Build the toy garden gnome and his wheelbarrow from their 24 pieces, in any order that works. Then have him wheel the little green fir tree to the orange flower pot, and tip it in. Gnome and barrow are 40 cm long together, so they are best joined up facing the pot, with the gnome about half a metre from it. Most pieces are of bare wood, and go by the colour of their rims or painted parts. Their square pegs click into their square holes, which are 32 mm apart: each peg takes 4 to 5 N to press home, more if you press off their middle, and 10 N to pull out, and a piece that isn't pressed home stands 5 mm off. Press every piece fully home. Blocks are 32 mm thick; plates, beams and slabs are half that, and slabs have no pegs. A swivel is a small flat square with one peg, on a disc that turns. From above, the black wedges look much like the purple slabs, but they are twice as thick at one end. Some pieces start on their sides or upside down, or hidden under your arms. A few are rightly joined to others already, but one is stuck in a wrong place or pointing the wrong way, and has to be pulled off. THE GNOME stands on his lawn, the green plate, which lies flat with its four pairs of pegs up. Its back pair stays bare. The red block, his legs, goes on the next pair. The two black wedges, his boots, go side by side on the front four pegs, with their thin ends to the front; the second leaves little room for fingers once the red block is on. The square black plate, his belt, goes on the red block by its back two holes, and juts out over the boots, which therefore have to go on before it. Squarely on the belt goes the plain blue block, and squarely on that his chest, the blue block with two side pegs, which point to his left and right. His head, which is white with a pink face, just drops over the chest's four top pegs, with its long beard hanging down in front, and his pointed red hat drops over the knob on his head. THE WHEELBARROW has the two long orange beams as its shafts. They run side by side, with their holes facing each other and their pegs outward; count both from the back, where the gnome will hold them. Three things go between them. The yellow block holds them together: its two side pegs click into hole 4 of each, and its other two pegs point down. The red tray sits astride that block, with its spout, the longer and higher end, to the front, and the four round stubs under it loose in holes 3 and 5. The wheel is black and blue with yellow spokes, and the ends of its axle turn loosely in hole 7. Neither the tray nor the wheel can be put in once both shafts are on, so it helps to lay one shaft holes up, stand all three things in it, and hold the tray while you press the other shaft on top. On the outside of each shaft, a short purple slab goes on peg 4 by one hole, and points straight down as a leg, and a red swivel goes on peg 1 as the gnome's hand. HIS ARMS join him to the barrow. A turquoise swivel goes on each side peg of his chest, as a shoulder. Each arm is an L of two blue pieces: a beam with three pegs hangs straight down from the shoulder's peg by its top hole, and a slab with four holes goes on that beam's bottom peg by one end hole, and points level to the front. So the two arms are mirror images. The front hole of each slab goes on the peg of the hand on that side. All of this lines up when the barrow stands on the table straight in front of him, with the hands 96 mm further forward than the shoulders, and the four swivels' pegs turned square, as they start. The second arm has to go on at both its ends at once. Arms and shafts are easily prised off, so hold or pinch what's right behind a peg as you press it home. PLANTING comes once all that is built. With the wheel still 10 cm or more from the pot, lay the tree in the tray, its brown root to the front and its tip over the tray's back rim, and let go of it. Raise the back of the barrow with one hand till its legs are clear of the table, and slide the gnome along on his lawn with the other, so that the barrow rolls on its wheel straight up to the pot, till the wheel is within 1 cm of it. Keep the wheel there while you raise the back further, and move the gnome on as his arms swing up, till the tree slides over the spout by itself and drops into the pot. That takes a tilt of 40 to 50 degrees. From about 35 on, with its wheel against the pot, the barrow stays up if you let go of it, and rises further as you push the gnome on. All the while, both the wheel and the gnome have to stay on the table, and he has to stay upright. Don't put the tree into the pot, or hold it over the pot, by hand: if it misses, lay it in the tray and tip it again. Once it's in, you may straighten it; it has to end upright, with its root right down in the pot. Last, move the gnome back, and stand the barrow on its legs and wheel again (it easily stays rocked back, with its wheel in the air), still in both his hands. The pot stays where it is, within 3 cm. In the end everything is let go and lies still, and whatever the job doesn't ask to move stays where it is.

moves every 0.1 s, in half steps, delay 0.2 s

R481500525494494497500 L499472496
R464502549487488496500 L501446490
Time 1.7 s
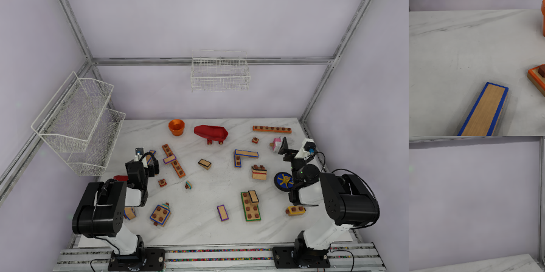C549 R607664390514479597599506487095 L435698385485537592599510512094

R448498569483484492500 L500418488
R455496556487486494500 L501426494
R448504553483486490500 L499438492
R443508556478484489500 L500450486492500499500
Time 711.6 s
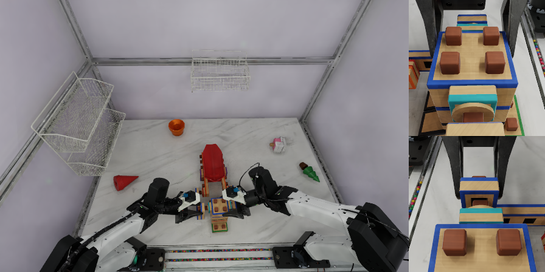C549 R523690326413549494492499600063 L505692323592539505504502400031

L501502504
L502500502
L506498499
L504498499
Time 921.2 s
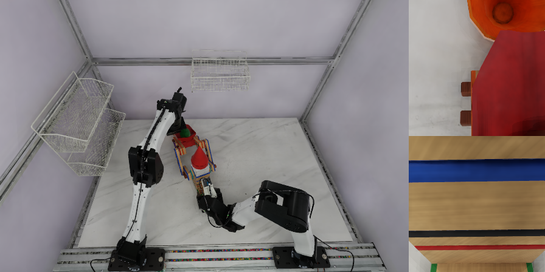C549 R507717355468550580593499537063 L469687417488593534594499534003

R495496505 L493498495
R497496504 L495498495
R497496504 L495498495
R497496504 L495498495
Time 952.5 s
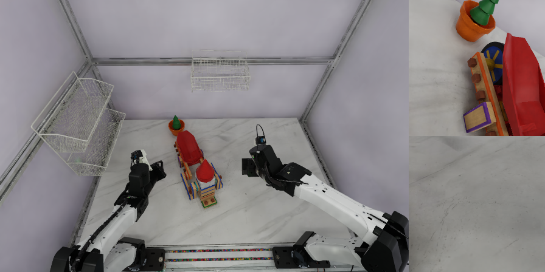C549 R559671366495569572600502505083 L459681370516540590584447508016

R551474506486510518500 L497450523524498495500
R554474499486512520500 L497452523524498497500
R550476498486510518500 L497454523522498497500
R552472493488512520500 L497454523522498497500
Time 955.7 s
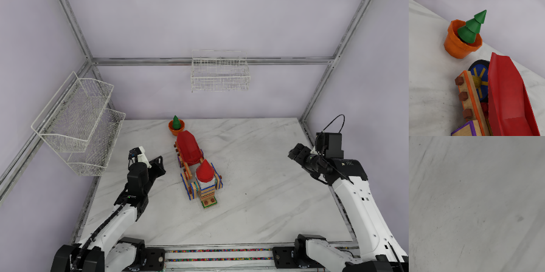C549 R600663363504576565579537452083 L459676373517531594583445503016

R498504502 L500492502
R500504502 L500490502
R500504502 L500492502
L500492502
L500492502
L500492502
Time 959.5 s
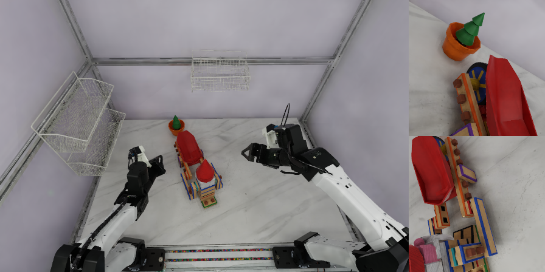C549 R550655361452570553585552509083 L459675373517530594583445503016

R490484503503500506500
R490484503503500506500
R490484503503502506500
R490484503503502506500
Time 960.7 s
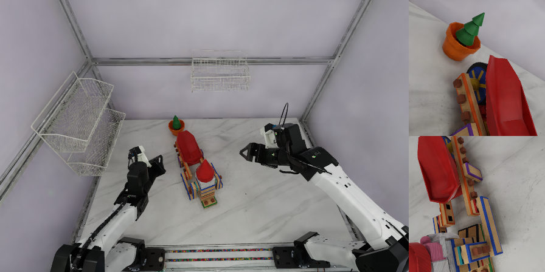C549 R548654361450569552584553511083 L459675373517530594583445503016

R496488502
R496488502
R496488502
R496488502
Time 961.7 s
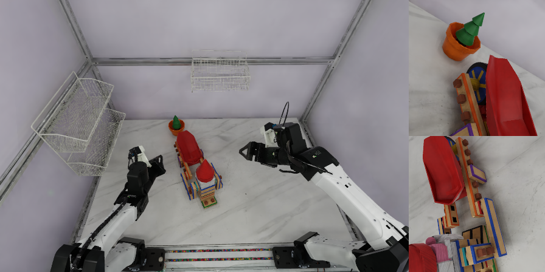C549 R548653361449568553583554511083 L459675373517530594583445503016

R500496502
hold
hold
hold
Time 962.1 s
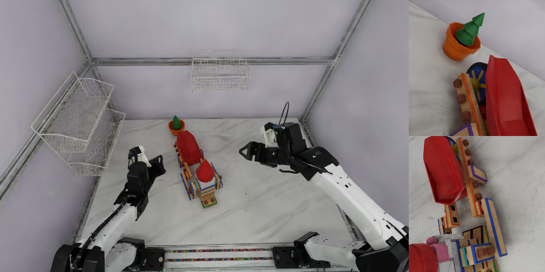C549 R548653361449568553583554511083 L459675373517530594583445503016

hold
hold
hold
hold
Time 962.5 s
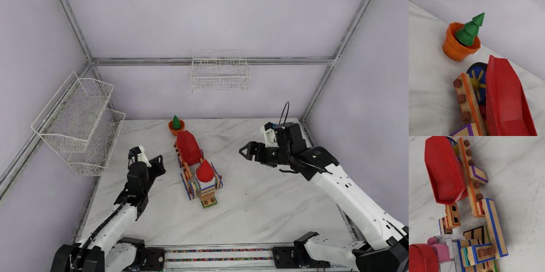C549 R548652361448568553583555511083 L459675373517530594583445503016

hold
hold
hold
hold
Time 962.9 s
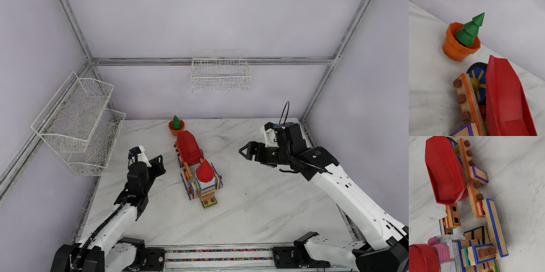C549 R548652361448567553583555511083 L459675373517530594583445503016

done
